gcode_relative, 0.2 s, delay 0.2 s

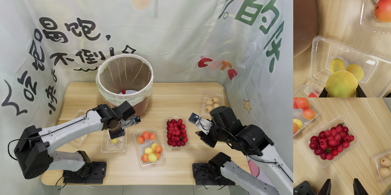R 135 -213 202, 44 31 -84, 81 -54 23, 34. L 173 159 103, 23 2 -97, -92 -31 -23, 34. Camera -152 21 898, 54 0 -84, 1 -100 1

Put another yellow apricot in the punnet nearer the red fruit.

T1 G91 G1 X19.7 Y-19.3 Z16.4 A0.9 B1.4 C-8.1 S34.4
T2 G91 G1 X-0.3 Y-1.3 Z-27.3 A-1.8 B0.0 C-0.4 S29.2
